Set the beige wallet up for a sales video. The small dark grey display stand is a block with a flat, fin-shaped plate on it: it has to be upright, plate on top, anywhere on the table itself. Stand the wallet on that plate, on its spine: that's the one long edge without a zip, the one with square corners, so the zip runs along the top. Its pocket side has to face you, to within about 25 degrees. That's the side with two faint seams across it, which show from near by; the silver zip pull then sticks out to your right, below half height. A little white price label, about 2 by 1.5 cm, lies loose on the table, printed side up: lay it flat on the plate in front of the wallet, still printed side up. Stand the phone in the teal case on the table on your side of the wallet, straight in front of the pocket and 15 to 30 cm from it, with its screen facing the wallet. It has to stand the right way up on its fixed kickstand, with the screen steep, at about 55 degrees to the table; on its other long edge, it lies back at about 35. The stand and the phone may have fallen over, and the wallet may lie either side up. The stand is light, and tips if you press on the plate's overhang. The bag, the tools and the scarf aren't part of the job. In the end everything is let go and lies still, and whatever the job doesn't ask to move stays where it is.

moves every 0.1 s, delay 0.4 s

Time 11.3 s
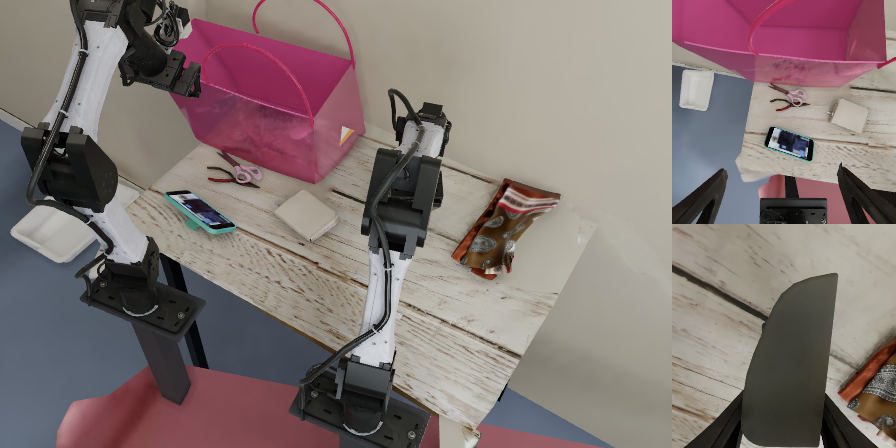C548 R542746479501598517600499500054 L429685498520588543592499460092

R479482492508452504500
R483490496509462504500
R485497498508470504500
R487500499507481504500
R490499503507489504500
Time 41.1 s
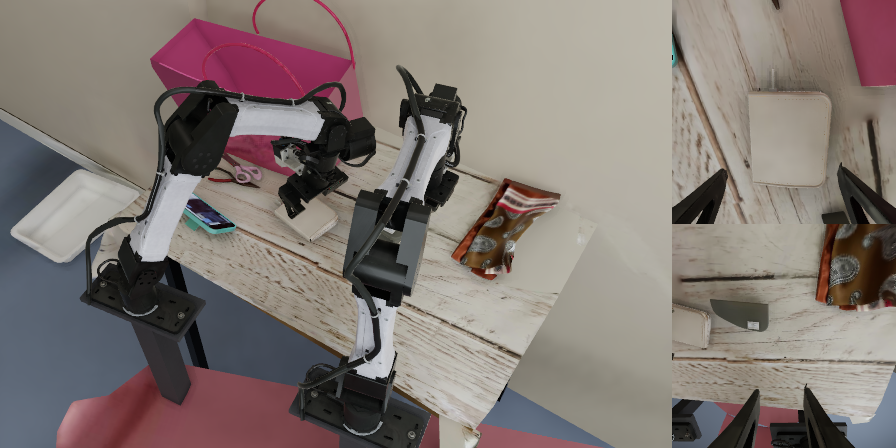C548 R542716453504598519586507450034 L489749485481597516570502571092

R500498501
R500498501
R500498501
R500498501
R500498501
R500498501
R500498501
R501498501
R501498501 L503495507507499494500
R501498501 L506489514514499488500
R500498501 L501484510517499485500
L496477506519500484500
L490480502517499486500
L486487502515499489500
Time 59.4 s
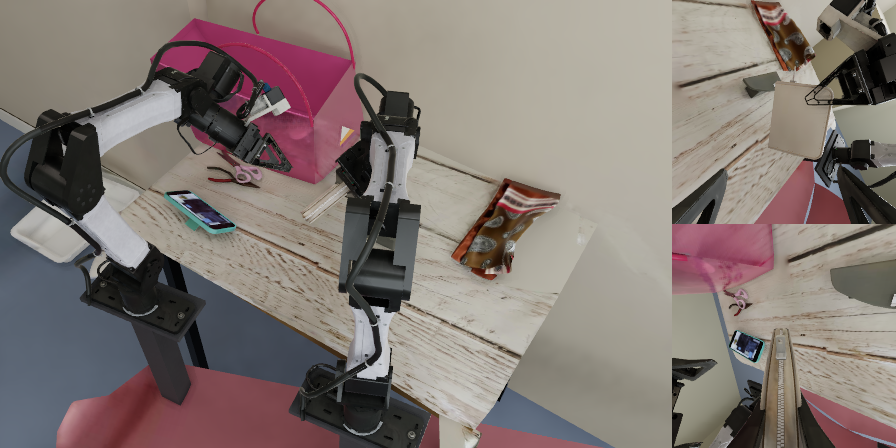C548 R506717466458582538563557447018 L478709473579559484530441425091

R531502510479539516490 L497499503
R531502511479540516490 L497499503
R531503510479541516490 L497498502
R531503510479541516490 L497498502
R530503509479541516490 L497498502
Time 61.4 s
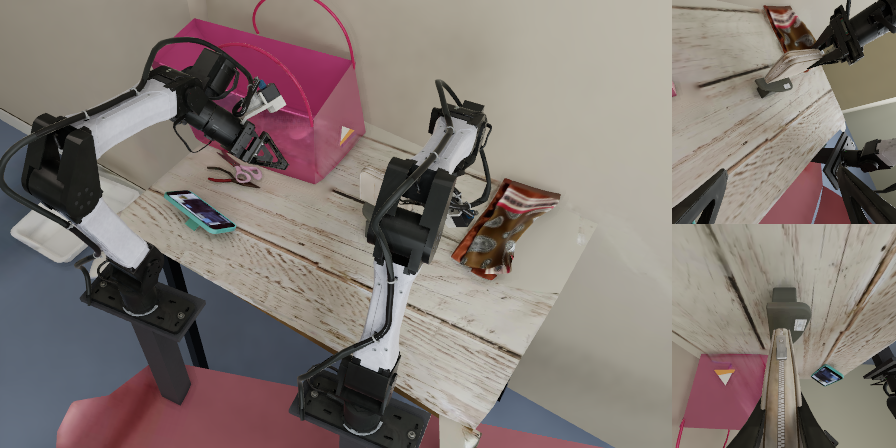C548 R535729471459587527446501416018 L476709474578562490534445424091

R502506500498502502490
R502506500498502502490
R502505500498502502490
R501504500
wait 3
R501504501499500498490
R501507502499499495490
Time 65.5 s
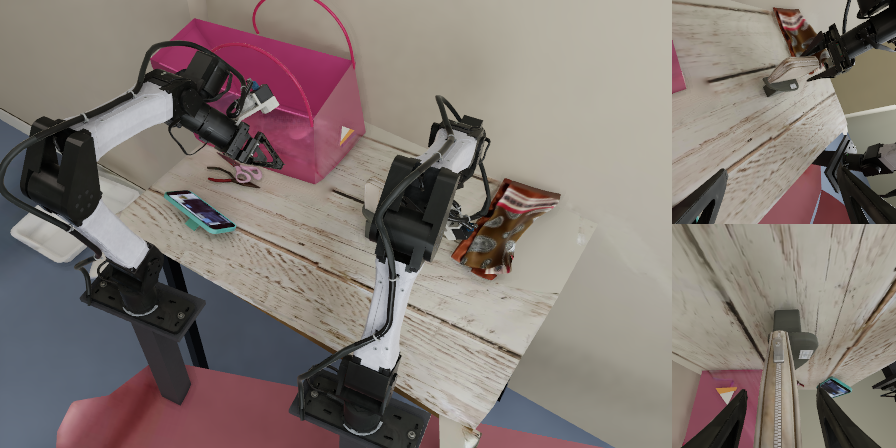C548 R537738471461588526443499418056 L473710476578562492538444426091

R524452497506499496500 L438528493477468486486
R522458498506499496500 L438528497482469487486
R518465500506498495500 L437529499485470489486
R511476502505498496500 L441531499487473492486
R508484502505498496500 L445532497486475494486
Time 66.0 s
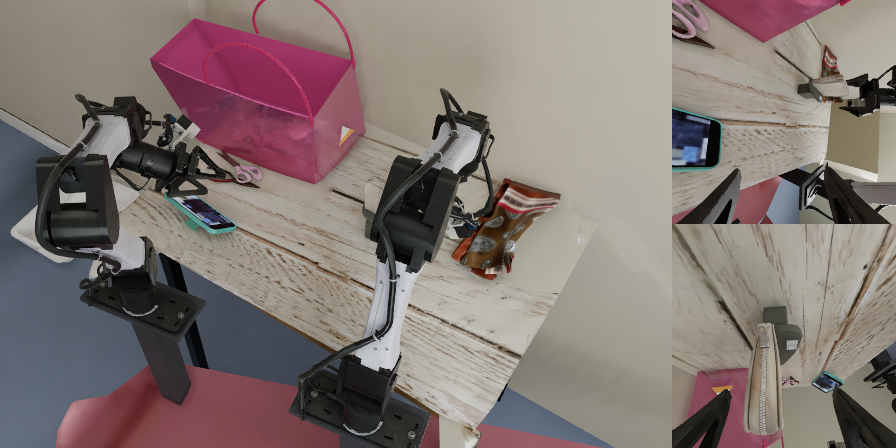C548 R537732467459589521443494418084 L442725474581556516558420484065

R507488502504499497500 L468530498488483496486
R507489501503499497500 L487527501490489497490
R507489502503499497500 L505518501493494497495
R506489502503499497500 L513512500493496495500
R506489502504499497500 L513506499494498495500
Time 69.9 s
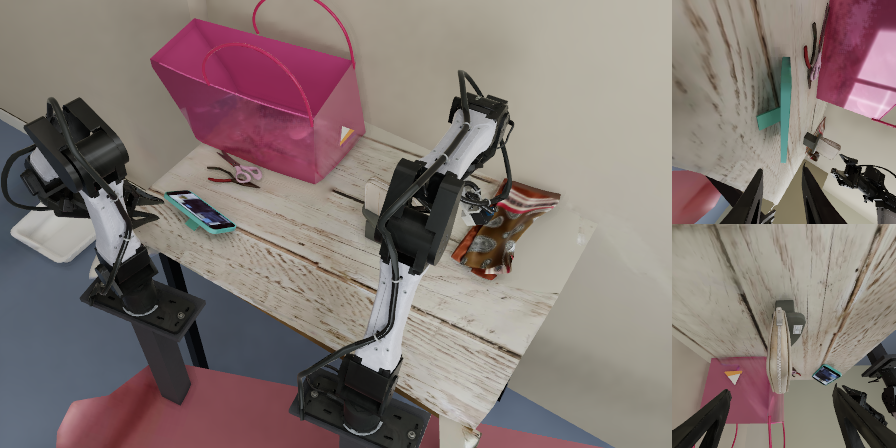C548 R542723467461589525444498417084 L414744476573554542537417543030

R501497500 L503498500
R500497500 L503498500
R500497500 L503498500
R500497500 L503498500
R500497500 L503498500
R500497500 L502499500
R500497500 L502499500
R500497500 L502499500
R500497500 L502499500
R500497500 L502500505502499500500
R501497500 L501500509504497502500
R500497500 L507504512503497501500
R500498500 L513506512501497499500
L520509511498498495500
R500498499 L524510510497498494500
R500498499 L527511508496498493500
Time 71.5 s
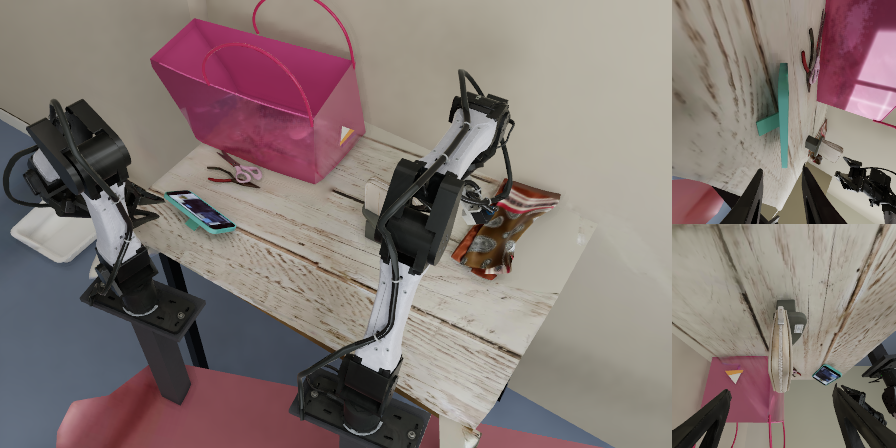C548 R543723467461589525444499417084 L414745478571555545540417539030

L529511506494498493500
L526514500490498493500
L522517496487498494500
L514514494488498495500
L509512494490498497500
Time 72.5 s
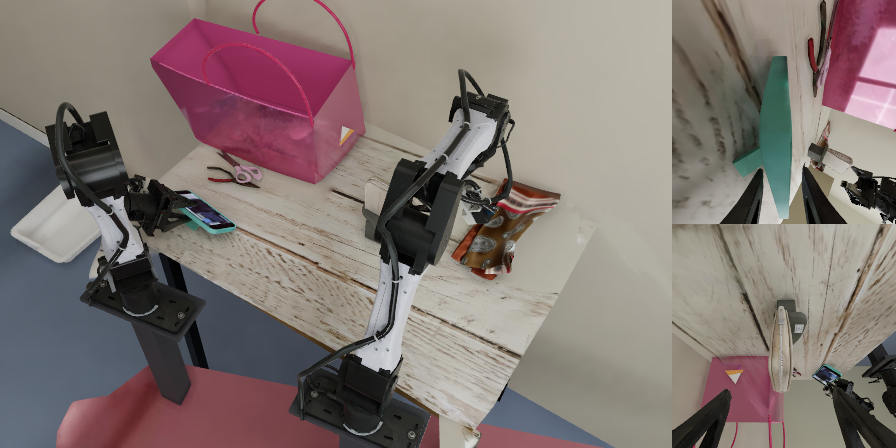C548 R543722467461589525444499417084 L428754484573553542538416540030

L499503500499500500491
L500503499499500500483
L500502499499500500485
L500502499499500500489
L500502499499500500491
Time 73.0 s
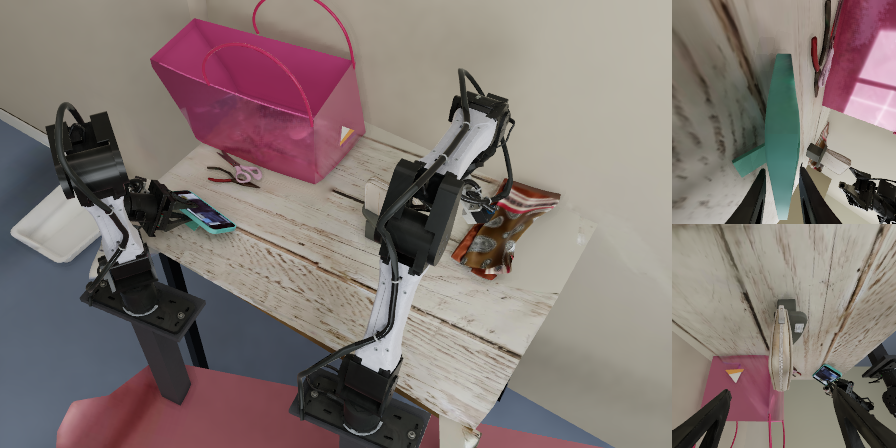C548 R543722467462589526444500417084 L428754484573553542537417541024

L500502499499500500495
L500502499499500500495
L500502499499500500495
L500502499
L500502499
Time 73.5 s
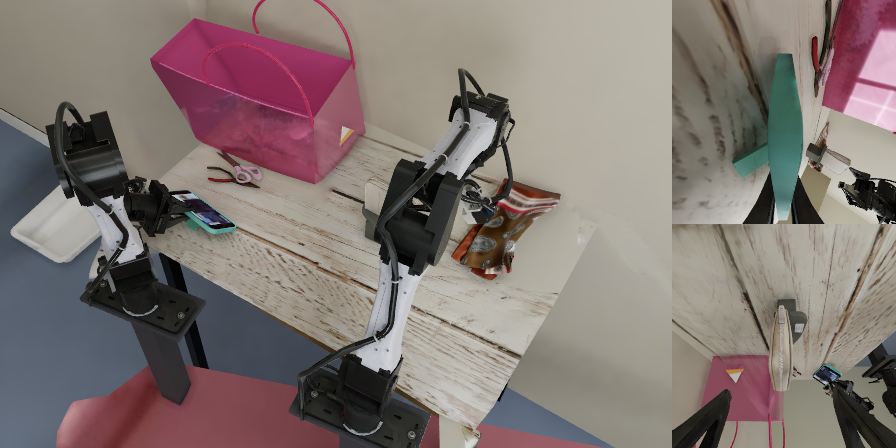C548 R543722467462589526444500417084 L428754484573553542537417541010

L500502499
L500502499
L500502499
L500502499
L500502499
L500502499
L500502499
L500502499
L500502499
L500502499
L499499499
L499495499
L500483499
L500471501501501502491
L504460506509505504491
L508451513519509507491
L518449514530515509491
L526453511536520511491
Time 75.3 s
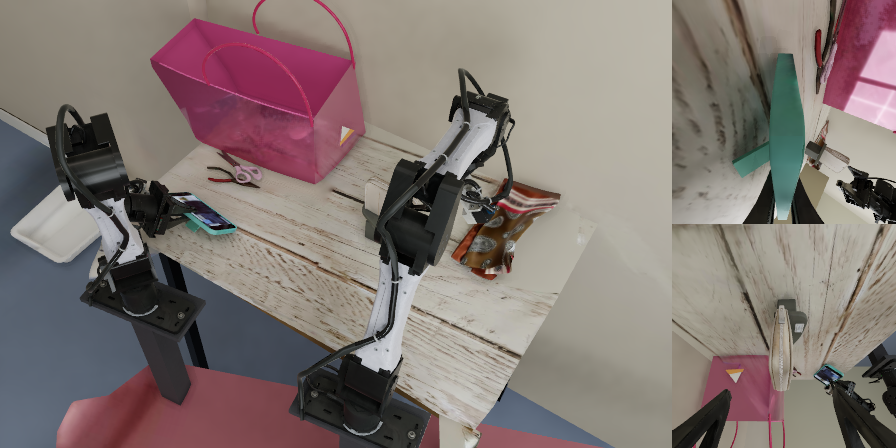C548 R543722467462589526444500417084 L429754483574554541536418544010

L531457508539524511491
L534460505540525511491
L535462502540525510491
L536464500540525510491
L535467498539524509491
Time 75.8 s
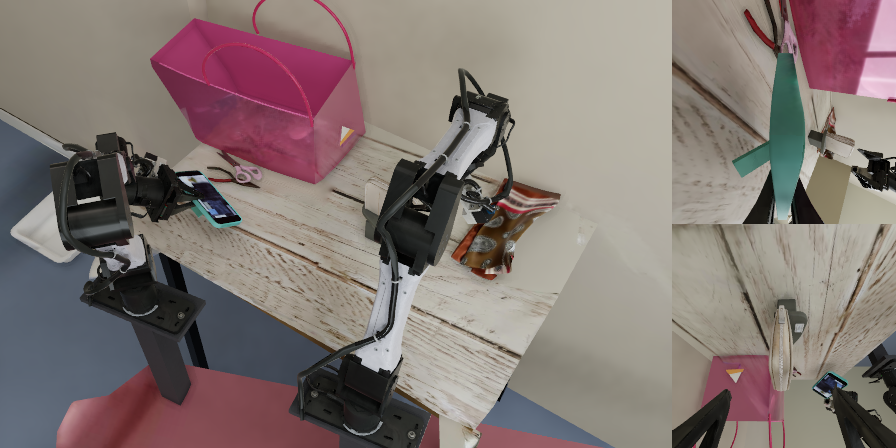C548 R543722467462589526444500417084 L436741482574554540552416518010

L535468497540523509491
L535468497542523508491
L535467497543523507491
R497496502504497500500 L534467498544522506491
R495491503508493500500 L534467498544522505491
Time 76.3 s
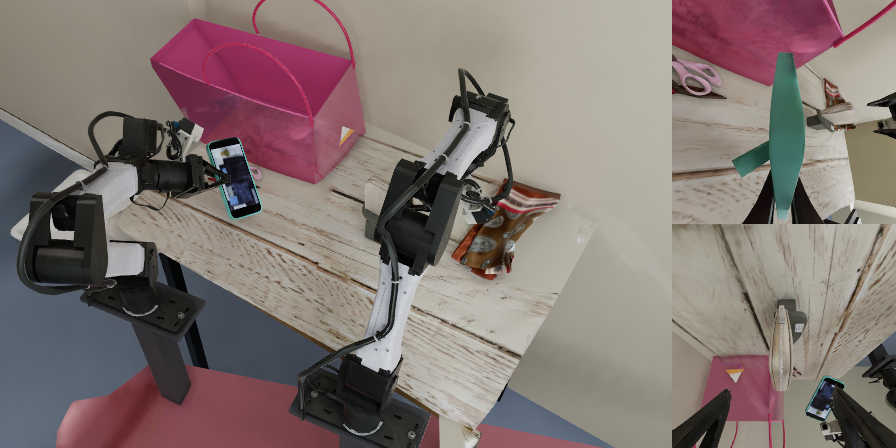C548 R543722467462589526444500417084 L450729484581545539559431458010

R488480505517486501493 L535465498545521503491
R482472508525480503493 L535463498547521501491
R475466510531474504486 L536460499548520499491
R471465510533470506486 L536456499549520497491
R468465511535468506486 L538453498549519495491
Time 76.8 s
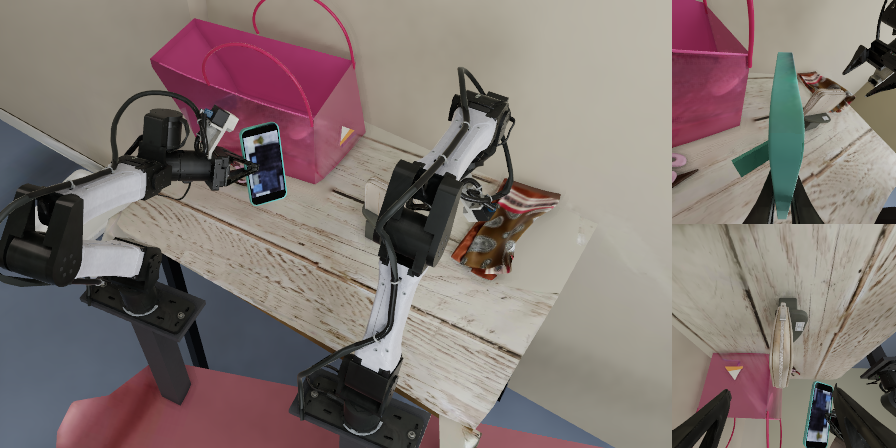C548 R543720467462588528447504415083 L465719483589532532542470414010

R468464512537467506486 L539448498550520492491
R468460512539467506486 L540447496551520489491
R469456512540467506491 L539448495550519488491
R471457513539469505500 L537451493547518487491
R472464515536471505500 L536452493545517486491
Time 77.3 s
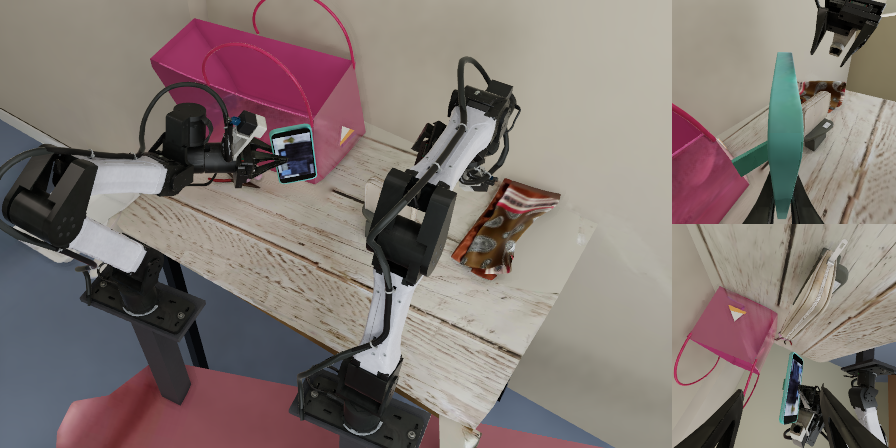C548 R536706471449573546474538411059 L480712483596517521517521404010

R478482515526478506500 L528458494537513487491
R482493514518484506500 L521465494529510489491
R485499511510490505500 L511471495520506492491
R489502508505494505500 L506474497514504494491
R491504506501496506500 L503475498510502495491
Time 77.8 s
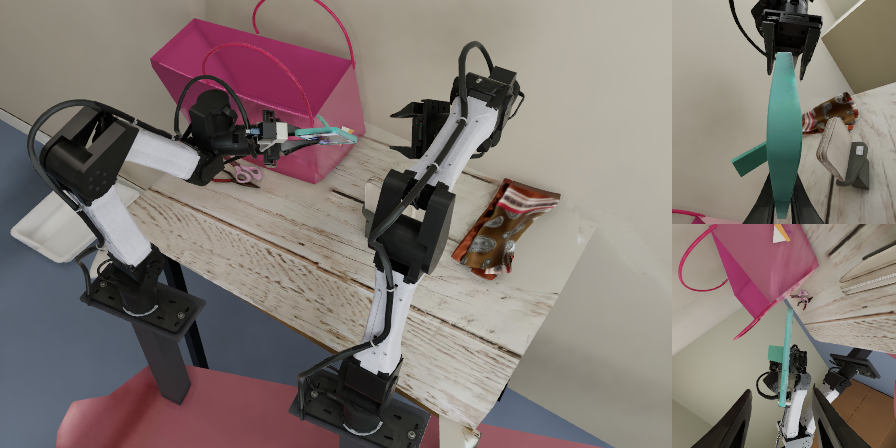C548 R527689475430548552502574433048 L496699483600497501503568427010

R493505506500496505500 L502475499509501495491
R493506506500497505500 L502475500508501495491
R494506507500497505500 L502475500507501495491
R493507506499497505500 L502475500507501495491
R493508506498497506500 L502476501507500495491
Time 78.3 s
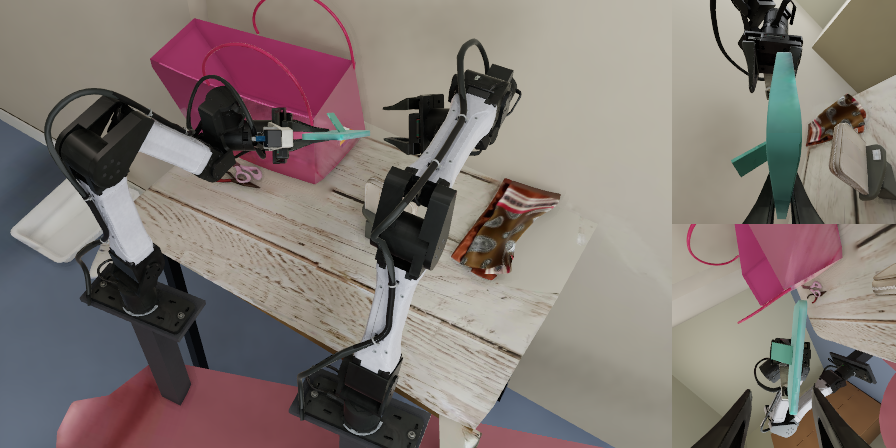C548 R524686477425542551507582443048 L500697482600494493501578438010

R493508506498497506500 L502476501507500495491
R493508506498497505500 L502476501507500495491
R493508506498497505500 L502476501507500495491
R494508506498497505500 L502475501507500495491
R494508506498497505500 L501479500506500496491
R494508506499497505500 L500486498504500497491
R494508507499497505500 L500488498503500497491
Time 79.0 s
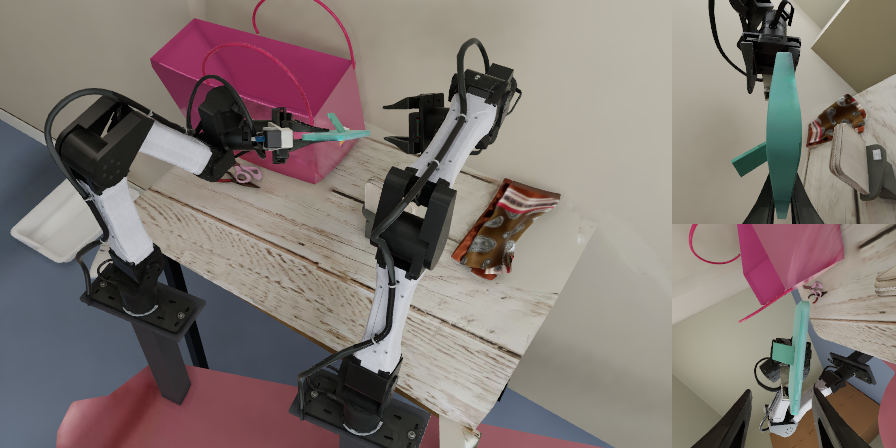C548 R524686477425542551507582444048 L500697482600493493501579439010

R494508506498497505500 L499489498503501498491
R494508506498497506500 L499489498503501498491
R494508507498497505500 L499489498502500498491
R494509507499497505500 L499489499502500498491
R494508507499498505500 L499489499502500498491
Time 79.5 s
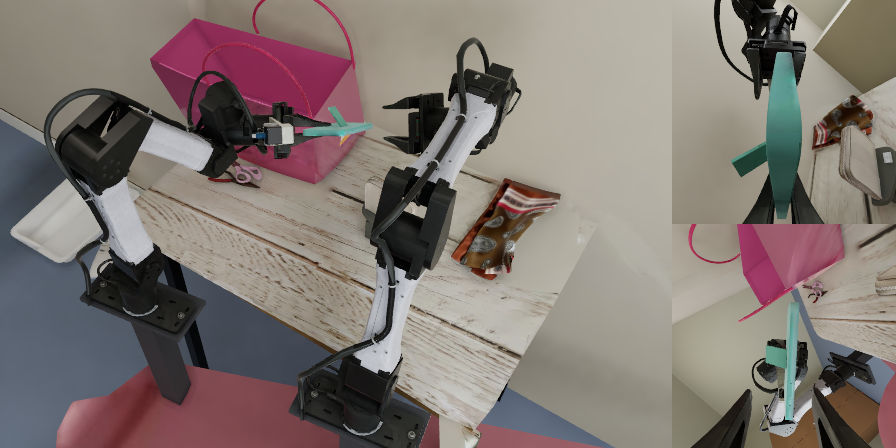C548 R524686477425542551507582444048 L500694482599492492502581442010

R494509506498497505500 L499489499502500498491
R494509505497497506500 L499489499502500498491
R493509505497497506500 L499489499502500498491
R494508507499498505500 L499489499502500498491
R494508507499498505500 L499489499502500498491
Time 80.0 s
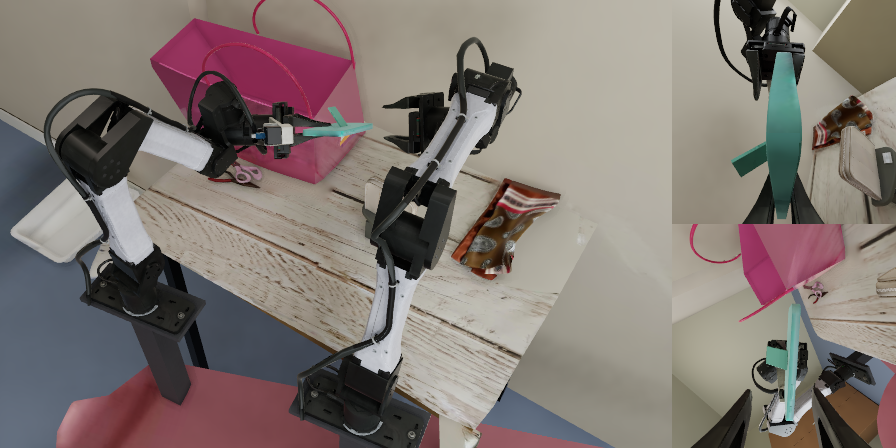C548 R524686477425542551508583444048 L500694482599492492502581442010

R494509506498498506500 L499489499502500498491
R493509504497498506500 L499491499
R493509504497497506500 L499495499
R493509504497497506500 L500498499
R493509505497498506500 L500498499
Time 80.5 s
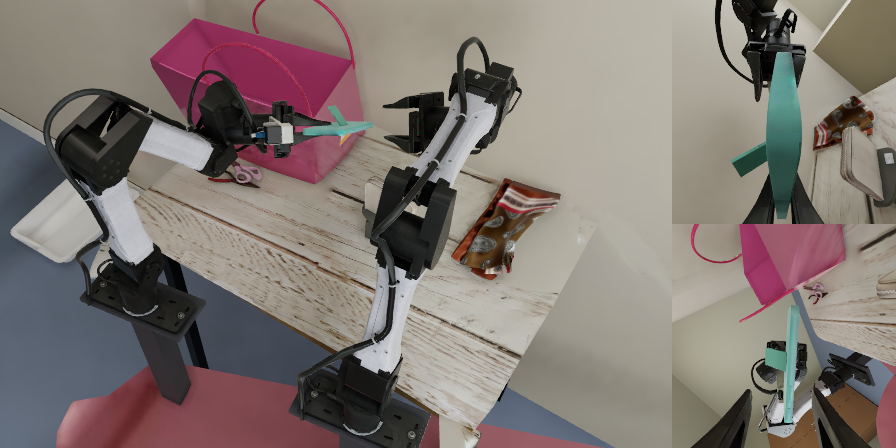C548 R524686477425541551508583445048 L500693482599491491502582442010

R494509506498498506500 L500498499
R493509505497498506500 L500498499
R493509505497498506500 L500498499
R493509505497498506500
R493509505497498506500
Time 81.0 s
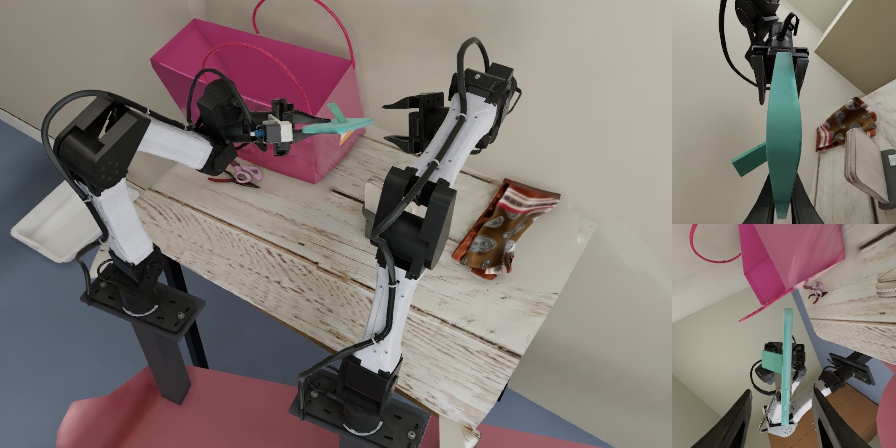C548 R524686477425542551508583444048 L500692482599490491503582443010

R493509504497498506500
R493509504497498506500
R494509504497498506500
R496509504497498505500
R496509504497498505500
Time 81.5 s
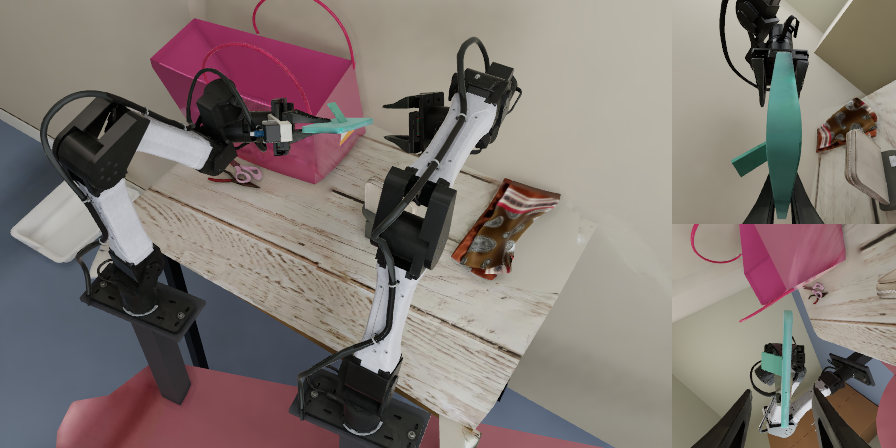C548 R524686477425541551508583445048 L500691482599490491503583444010

R493506505498499505500
R491501506499500504500
R483506509497500506500
R477510508496500507500
R471514507494500506500
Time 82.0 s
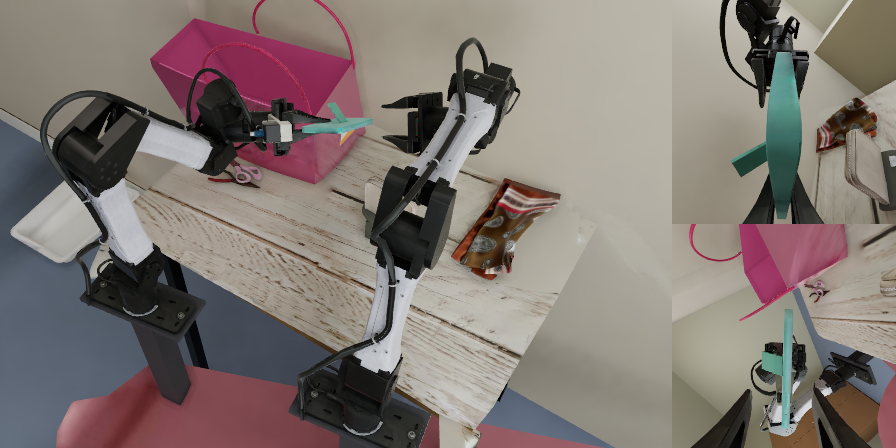C548 R523686477424540551507583445048 L500691482599490491503583444010

R469516507492500504500
R471515505492500504500
R474515504492500503500
R482512501493501503500
R487509499494501502500
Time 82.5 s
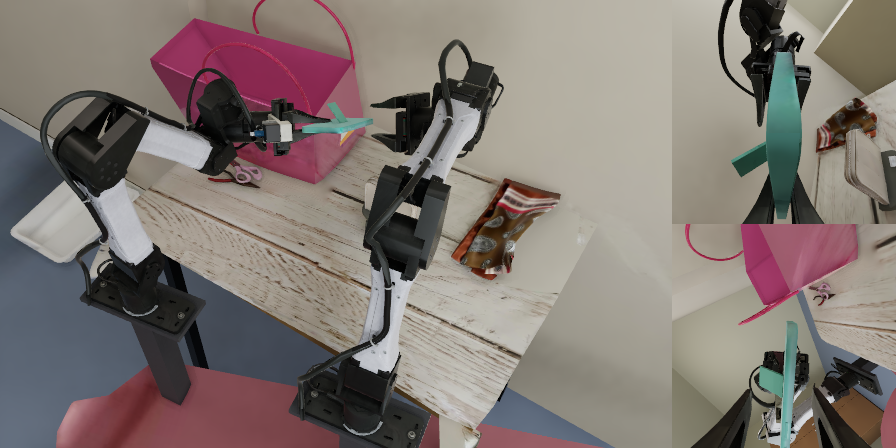C548 R518690483423538551507584447048 L500691482599490491503582443010

R492505497495501501500
R494503497497500501500
R497500498500500500500
R500499498502500499500
R499499498
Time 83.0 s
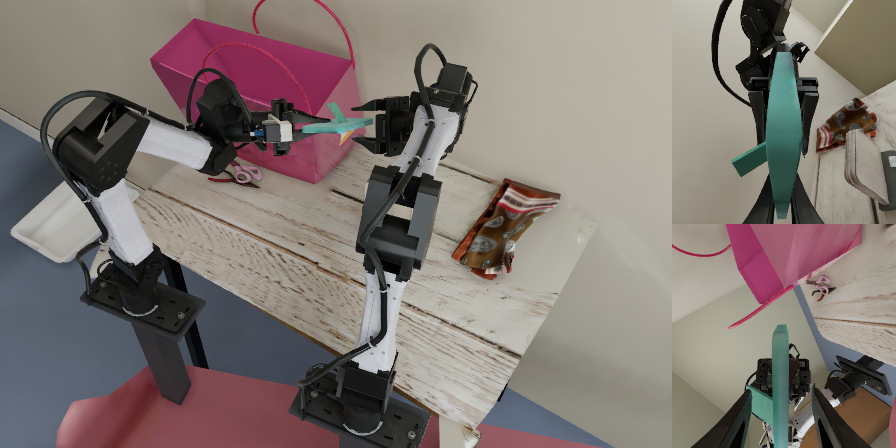C548 R510694485422539549505582442048 L500691482599490491503582443010

R499500498
R499502498
R499502498
R499502498
R499502498
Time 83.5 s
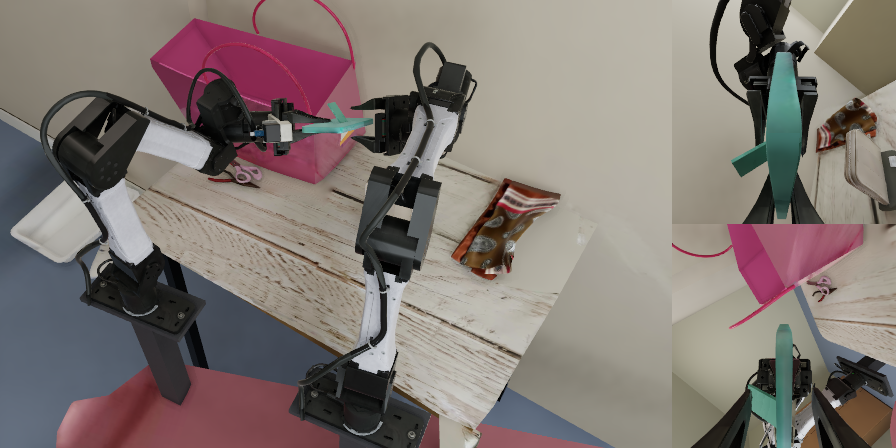C548 R510693485423539550505582443048 L500691482599490491503582443010

R499502498
R499502498
R499502498
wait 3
R500500499500500500491
R500500500500500500491
R500500500500500500482
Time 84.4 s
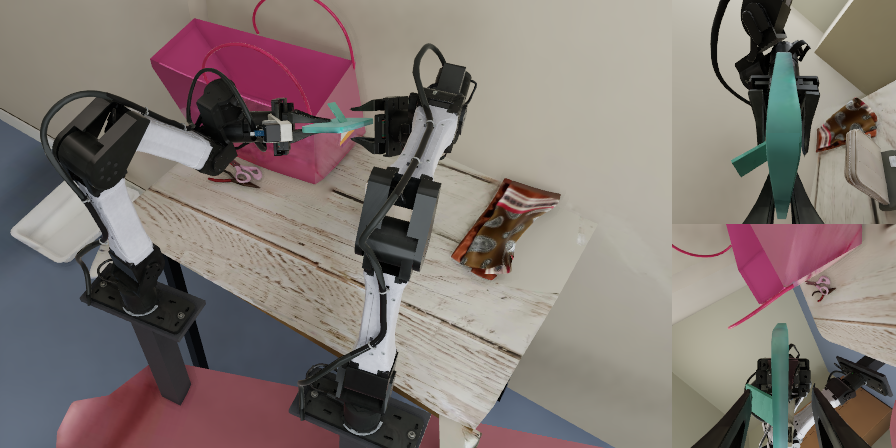C548 R510694485423539550505582443048 L500691482599490491503582443010

R500500500500500500482
R500500500500500500482
R500500500500500500484
R500500500500500500487
R500500500499500500491
R500500500499500500495
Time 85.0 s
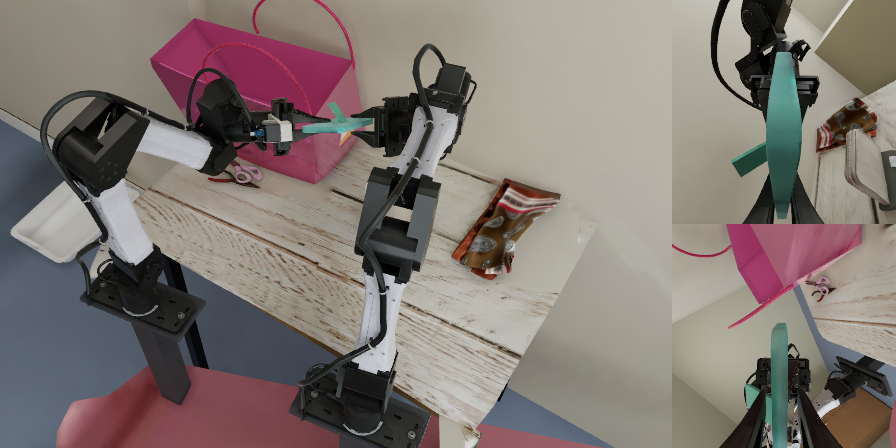C548 R510694484423539550505582443021 L500691482599490491503582443010

R500500500500500500495
R500500500500500500495
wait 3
L500499500501500500521
L500499500501500500521
L500500500500500500515
R498497499 L500507500
R498497499 L500508500
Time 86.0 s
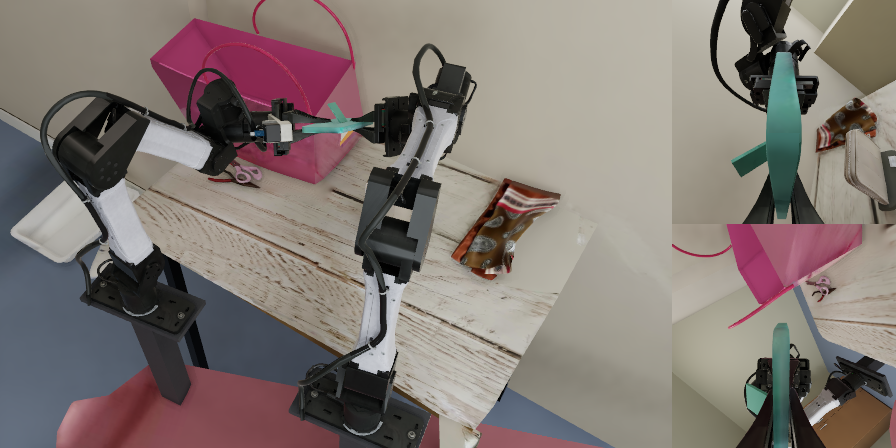C548 R510693485423539550505582443010 L500691482599490491503582443010

R498497499 L500508500
R498497499 L497508500
R498497499 L494509500
R498497499 L483510501
R499497499 L473512501
R500499500 L460515504494498503500
L454517507489494505500
R502502501 L454515509480488507500
R502502501 L458515510472485508500
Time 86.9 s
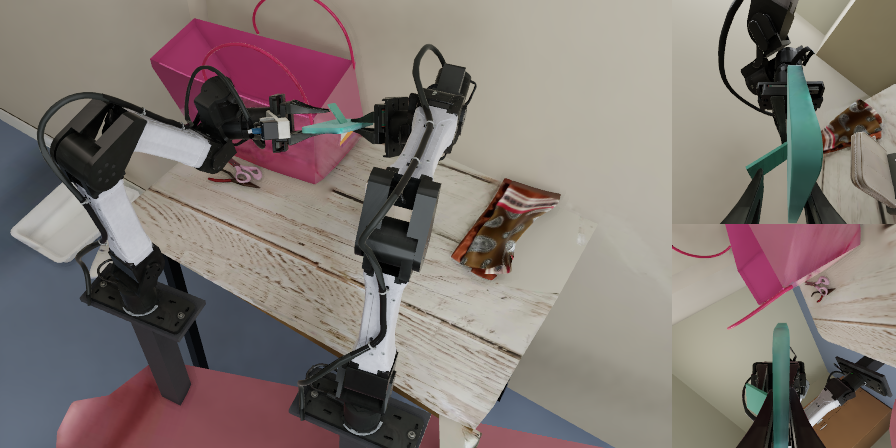C548 R510694484423539550505582443010 L499688481599488490505584446030

R500504497501498496492 L464517508468483508500
R499506494503495493492 L467517512467481508500
R496512488508489485492 L475518512473484506500
R494515484513483477492 L482515512481487504500
R492519481519477470492 L491515511487492503500
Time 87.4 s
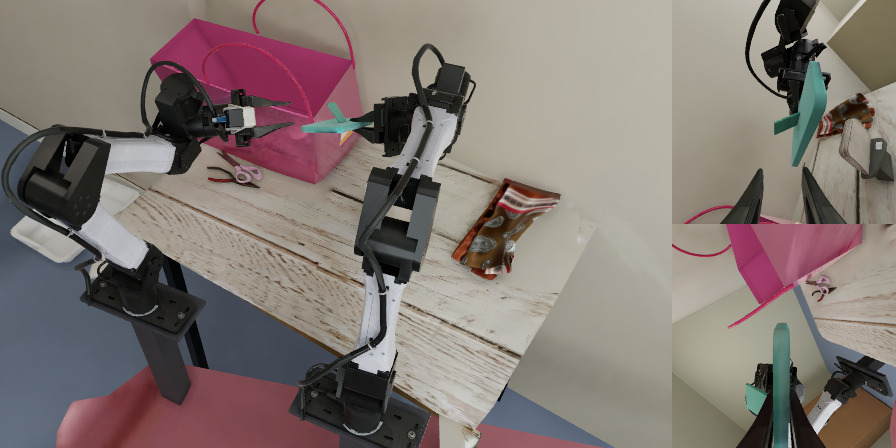C548 R510694484423540549505582442010 L482686484600492506509574433030

R492519481523473466492 L495513509492495502500
R493521479525471463492 L497512507495498502500
R493522475525471462492 L498513506495499502500
R492524471522471462492 L498513505495499502500
R493526471521471462492 L499512505495500502500
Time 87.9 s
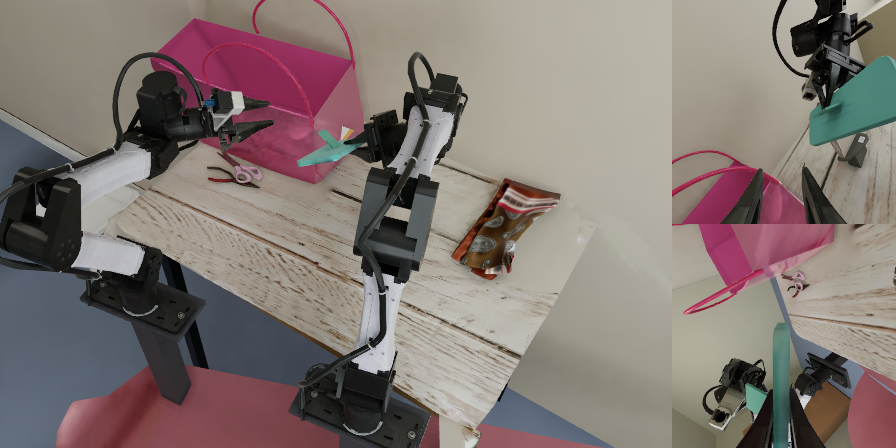C548 R507701476425553538530580448010 L473687485597502524519556419030

R496528473520471462492 L499512504495500502500
R497530473518472461492 L499512504495500502500
R498530474517473461492 L499514504495500502500
R499529474517474461492 L499513504495500502500
R501529474516475461492 L499513504495500502500
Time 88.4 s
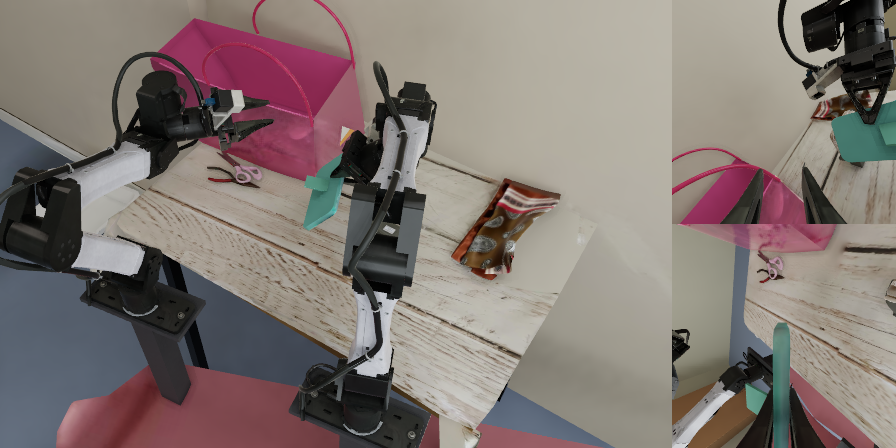C548 R502710465440574531575565490010 L473687486597502525520555419030

R503528474516475460492 L499513504495500502500
R504528476516476460492 L499513504496500502500
R505528477516477459492 L499513504496500502500
R506527478517478459492 L499512503496500501500
R508526478517478458492 L499512503496500501500
